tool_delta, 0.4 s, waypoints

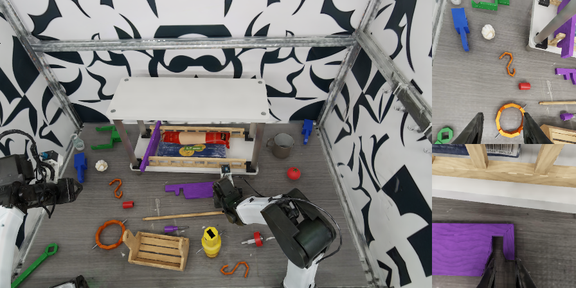R 30 860 477, -8 70 71, 99 1 10, 23. L -437 677 383, 8 81 58, 98 -17 9, 44. Camera 889, 0 77 63, 100 1 0

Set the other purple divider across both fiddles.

R502500500500501500499 L502487484514501508499
